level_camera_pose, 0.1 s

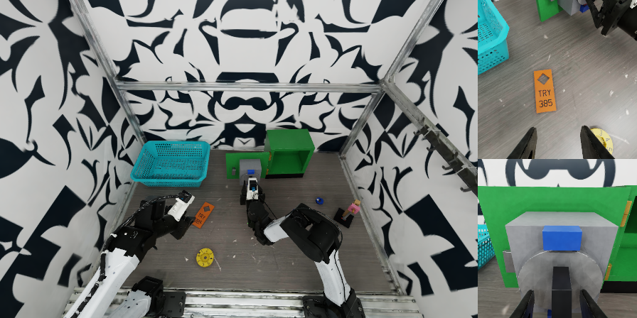R 59 740 491, -7 1 100, 100 -1 7, 45. L -176 687 310, 41 71 57, 81 0 -58, 45. Camera 873, 1 76 65, 100 -1 0
R515685373493501600600499507045 L456672328541571557581500442045

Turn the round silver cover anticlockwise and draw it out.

R515685374495500600600500505045 L456672328541571557581500442044
